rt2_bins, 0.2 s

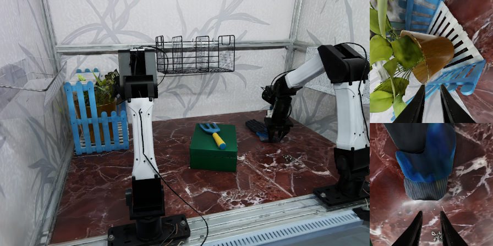R 355 -280 33, 10 -2 -100, -24 -97 0, 31. L 525 358 212, 48 55 -68, -52 -45 -73, 31. Camera -469 337 530, 88 -23 -40, -26 -97 0

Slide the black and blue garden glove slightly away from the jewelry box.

0 132 128 127 128 127 128 170 128 128 128 128 128 128 169
